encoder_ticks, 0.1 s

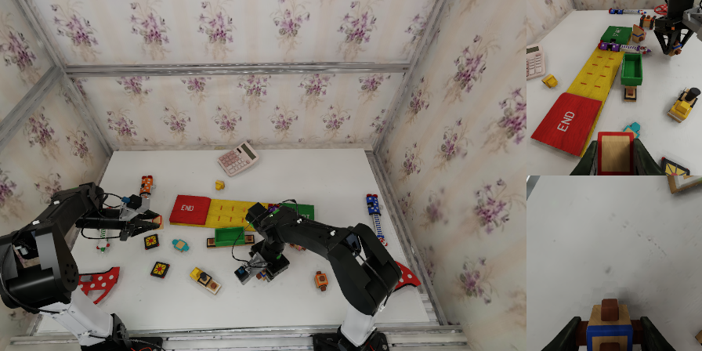R joints 40 101 65 -55 -16 -87, 198 -74 44, -17 19 -97, 79 61 -2, 53. L joints 18 100 69 -66 61 102, 315 249 148, 21 -86 -47, -98 -19 -8, 31. Camera -126 -59 878, 65 -2 -76, -2 -100 1
2508,3196,2782,1424,1870,1058,53,2249,3183,2828,1293,2745,3214,31

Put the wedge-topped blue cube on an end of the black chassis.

2512,3180,2876,1334,1873,1091,12,2249,3183,2827,1294,2745,3214,0
